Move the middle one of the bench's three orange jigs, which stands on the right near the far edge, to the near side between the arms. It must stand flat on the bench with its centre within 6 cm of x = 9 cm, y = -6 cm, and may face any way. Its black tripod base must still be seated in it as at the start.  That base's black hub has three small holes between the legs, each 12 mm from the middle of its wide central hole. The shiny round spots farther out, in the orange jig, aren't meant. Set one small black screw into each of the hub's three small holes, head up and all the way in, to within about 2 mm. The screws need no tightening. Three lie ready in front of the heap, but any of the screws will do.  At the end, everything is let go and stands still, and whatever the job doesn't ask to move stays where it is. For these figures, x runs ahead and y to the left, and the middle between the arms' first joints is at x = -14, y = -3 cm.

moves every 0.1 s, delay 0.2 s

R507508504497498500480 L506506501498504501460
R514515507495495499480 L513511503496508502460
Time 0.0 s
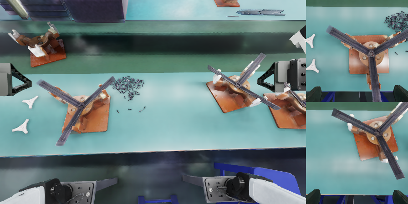C562 R588571305500588548600500502093 L412570300497587549600501504092

R522524512492493499491 L522518505495511503460
R524528514492490499500 L529523507495513504466
R524527515493489500500 L529524507495512504478
R523526516494488500500 L529524506495511504494
R524525517494488500500 L529523507495511504500
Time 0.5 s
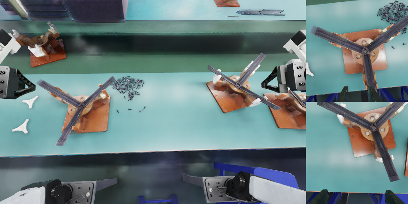C562 R595578307500592540600498504073 L418576301501589545600502493026

R524524518495488500500 L529524507494510504500
R525523519495488500500 L529524508495510504500
R526521520496488499500 L530524508495509504500
R526518520498489499500 L530523507495509504500
R524519519498489499500 L531524507495509504500
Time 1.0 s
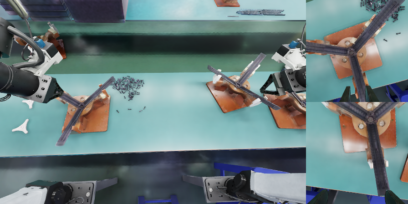C562 R607593313495597524599501517073 L433587303505593536596506472020

R523521518498490498500 L532525507495510504500
R521520517498491498500 L530524507495509503500
R515510512500494498500 L530524507495510503500
R511500509502496497500 L532524507495511504500
R508492507504498497500 L531523506495511504500
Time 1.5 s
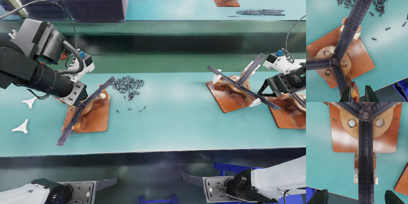C562 R614604317491599514596504527073 L445596306506596529590507458020

R507491507504499497500 L532524507495511504500
R506492507504500498500 L533523509496512503500
R506492507504500498500 L532520509497512503500
R505494505503500499500 L533518511498513502500
R503497503 L536515513499513501500
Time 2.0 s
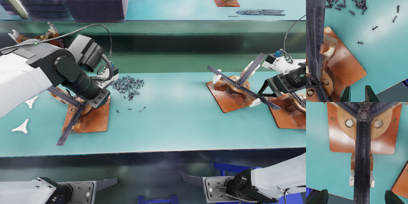C562 R616605318492599514595503530073 L458610308504598517582506443020

R501499502 L536514514499513501500
L536517512498513501500
L537519513498513501500
L536518512498513501500
L536520512498513500500
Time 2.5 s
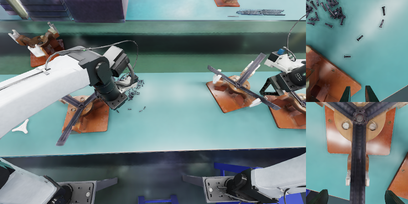C562 R617604319493598516595502530073 L470620310502600509571505430020

L536520511498513500500
L534520510498513499500
L527513508499510498500
L523510507499508498500
L521508507500507498500
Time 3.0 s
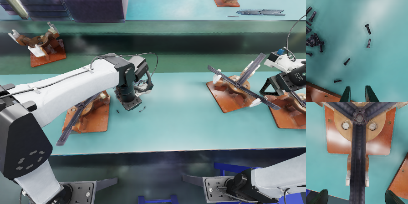C562 R617604319493599516595502530073 L481631313498600502559503419020

L520510506499507498500
L518510504499507498500
L517508505500506498500
L517505505500505497500
L517504505500505497500
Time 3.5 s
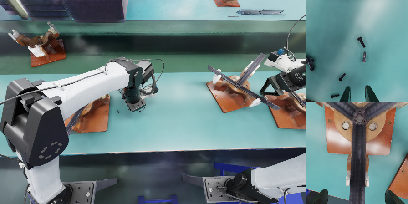C562 R617604319493599516595502530073 L484637314497600499553501415020

L516504505500504497500
L516505505500504497500
L515503504501504497500
L514501504501503497500
L513498503501502497500
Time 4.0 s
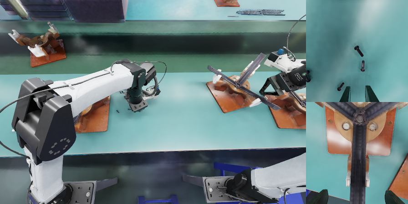C562 R617604319493598516595502531073 L486640314497600498549500413020

L512498503501502498500
L512498503501502498500
L511498503501501498500
L508498501
L504499500
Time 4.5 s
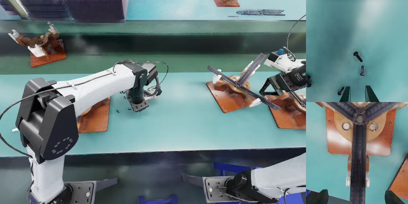C562 R617604319493598516595502531073 L488641315497600499548500412020

L502500500
hold
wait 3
R501504501496500498500 L507501501500501499500
R501507502492500497500 L514502502500502499500
R501521500485501495500 L511506501
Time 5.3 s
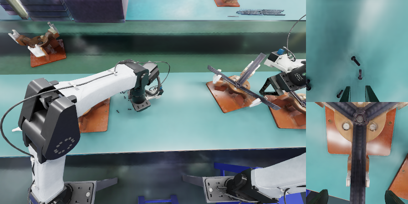C562 R617604319493598516595502531073 L490640315499600499547500412020

R501534498480502493500 L505508499
R500541496482502493500 L498509499
R502538494487502494500 L497508499
R502531491491502495500 L495509498
R501528490492502496500 L494510496
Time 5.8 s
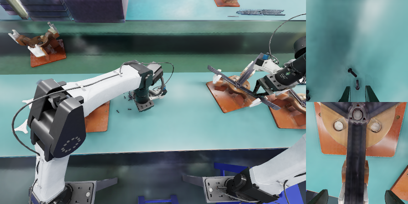C562 R618614322496600501595503531073 L494642316500600500545500411020

R499524490492502497500 L493511495498500502500
R497522490493501497500 L492512494497500502500
R497520491494501498500 L492512494497500503500
R497518491494500498500 L492512495497500502500
R497517491494500498500 L492511495498500502500
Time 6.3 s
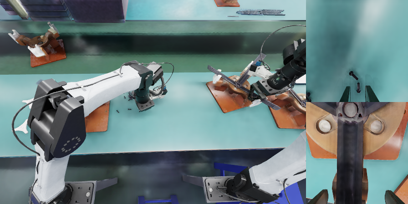C562 R618622322499600498596502529073 L494642317501600501545500411020

R497517491494500498500 L493510495
R497517490494500499500 L492510495498500502500
R497517490494501499500 L492509495498500502500
R497515491495501499500 L492509495498500502500
R497512491495501498500 L492509495498500502500
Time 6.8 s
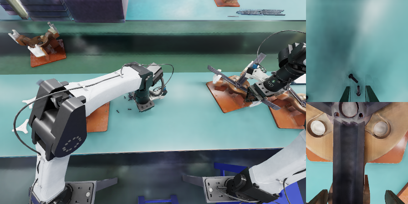C562 R618626322499600497596502529073 L494643317501600501545500411020

R497509490495500498500 L492508495498500502500
R497508490495500498500 L492508495497500502500
R497508491495500499500 L492508495498500502500
R497507491495500499500 L493506496
R498505493496500499500 L495503498
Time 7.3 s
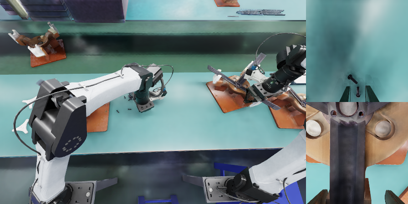C562 R618628321499600496596502529073 L494644316500600500545500411020

R498504495497500499500 L498499501
R499502496 L499498502
R499501498 L500498501
hold
hold
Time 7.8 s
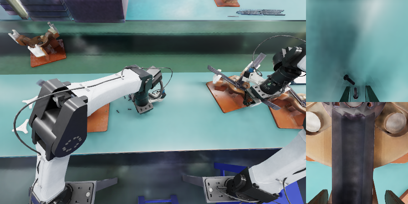C562 R618629320501600493596501529073 L492646315499600499545499411020

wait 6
L499500501
L498500501
L498502501
L498504501
L499503501
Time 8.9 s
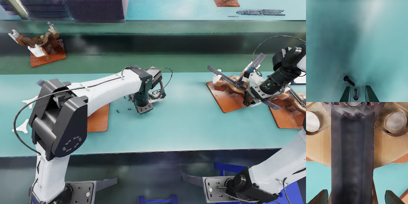C562 R618629320501600493596501529073 L492647315499600499545499410020

L499503501
L498503501
L498503501
L498503501
L498503501
L499503501
L498503501
R501500500500500500460 L498503501500499501480
R501500500500500500460 L499503501500499501480
R501500500500500500460 L499503499
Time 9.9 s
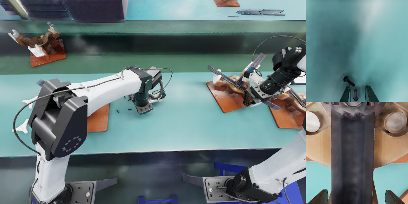C562 R618629320501600493596501529063 L493647315499600499545500410012

R502500500500500499460 L499503499
R502500500500500499460 L498503499
R502500500500500499460 L499503499
R502492500 L499493499497497498499
R502485500 L500483500494494495499
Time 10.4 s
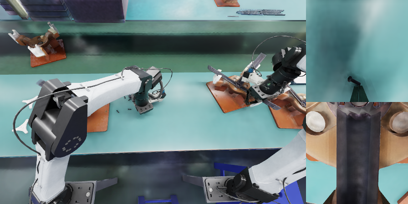C562 R617629319500600492596502529046 L493647315499600500545500410002

R495484497501499499490 L502471502491489490499
R486484492502497499490 L509460509492485485499
R473485484502495499490 L513460510492483483499
R462484478503493499490 L515464508492484483499
R461484479503491500490 L515470506493486484499
R458484481504489501490 L515471505493487485499
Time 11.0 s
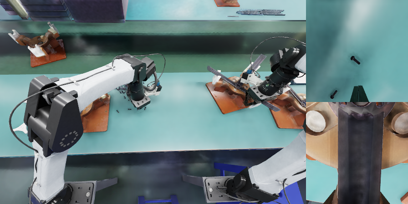C562 R614629317502600490596501529046 L491638315508599488556485419002

R457484482505489502490 L513471504492486485499
R459483483505489503490 L513472505493487486499
R458484483506489503490 L512473506492487486499
R457484484507490503490 L512472506492487485499
R459483485507491504490 L512474506493488486499
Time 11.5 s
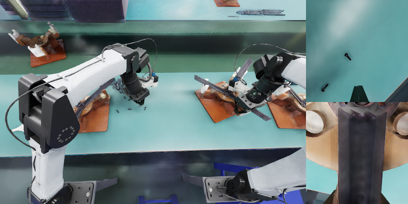C562 R600629307505599487592500538046 L493631316525595480565469431002

R457483485507491504490 L511475505491487486499
R457483485508492504490 L511473505491486485499
R460483487508493505490 L511474505492487486499
R458483486508493505490 L511473505492487486499
R458483486508494505490 L511470505492487485499
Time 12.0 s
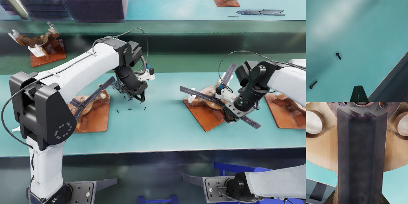C562 R588629300507599486588500548046 L494625317539589476570454445002

R460483487508495505490 L511470505493488486499
R459483487508495506490 L510467505492487485499
R458483485508496506490 L510465505493486485499
R461483486508496506490 L509465504494487485499
R459484485507496507490 L508463502493487485499
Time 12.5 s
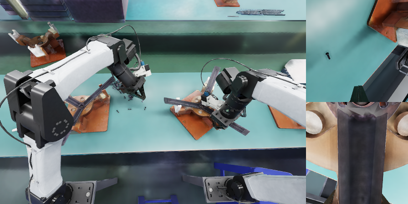C562 R572629292509599487581500559046 L496620318554579472571439465002

R458484485507497507490 L507460500492487485499
R460484485507497507490 L507460500493488485499
R459484484506497507490 L506459500492487485499
R458484483506497507490 L506459500492487485499
R461485485505497507490 L505461499492488486499
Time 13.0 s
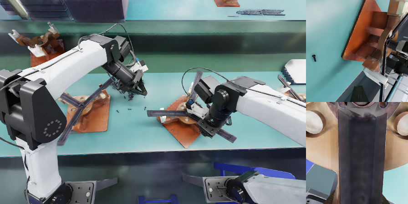C562 R558628285511599490574499567046 L498615320568569475566427483002

R459485484505496508490 L505462498491488485499
R458485485505496508490 L504464498491487485499
R459485486504497507490 L503466497490488486499
R461485489503496507490 L502469495492492490499
R464486493503497507490 L501473495495496493499
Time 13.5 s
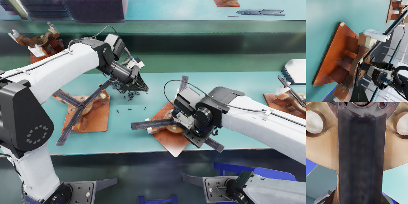C562 R544628277512599492569497572046 L500609322581556482557418499002

R471486496503498507490 L501476496498498494499
R476486498503499507490 L501478497501499495499
R479486500503499507490 L500478498502500495499
R482489501503498507490 L500477498502500495499
R484492502503498507490 L500480499503500496499
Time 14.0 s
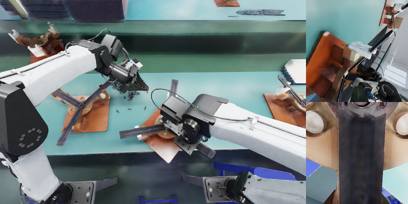C562 R537628273512599493567497574046 L500607321584552482554416509002

R486495503503498507490 L500487499502500497499
R487498504503498507490 L501494500
R489498503503499507490
R491500503503501507490 L500501501
R493502503503503507490 L500502501
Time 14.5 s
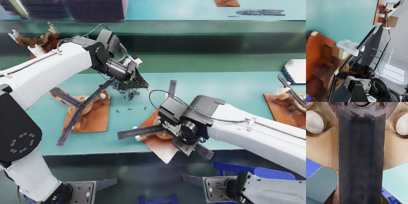C562 R535628273511599493566498575046 L500602320586548483550414507002

R495502502503505506490 L500502501
R495501502503504505490 L500502501
R495501502503504505490 L500502501
R495501502502504505490
R495501502502504504490
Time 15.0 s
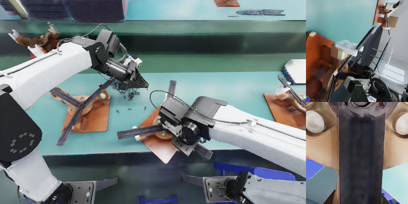C562 R535629273509599494567499575046 L500601321586548484550414507002

R495501502502504504490
R495501503502504504490
R495501502502504504490
R495501503502504504490
R495501503502504504490
R495501502502504504490
R495501502502504504515
R495501503502504504515
R495501502502504504513
R500500498500503502500
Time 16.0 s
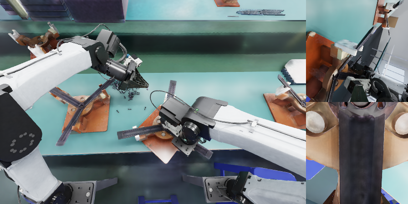C562 R534629273507600495567499574053 L500601321586548484550414507002

R501499498
R500498499
R499482499
R498467499
R496455502
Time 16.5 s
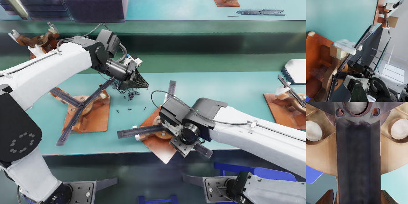C562 R534630274506600496569498572059 L500601321586548484550414507002

R490456508507499504500
R489463510511498503500
R487469513517497499500
R485472518523497497500
R483475523526498496500
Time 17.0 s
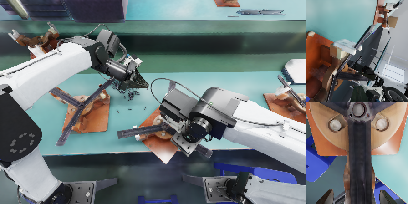C562 R532617274505600500569497573059 L500601321586548484550414507002

R484478527528499495500
R482480530530500496500
R480483532530499495500
R480486532530500494500
R480487532530500494500
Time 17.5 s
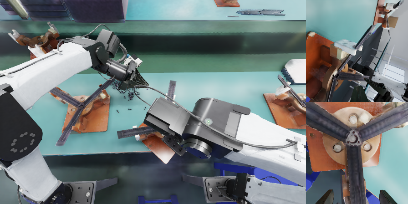C562 R525610279507595530564473572059 L500602321586548484550414507002

R480487531530500494500
R481487531530499493500
R481488530530499492500
R482488529530499492500
R484489528530499490500
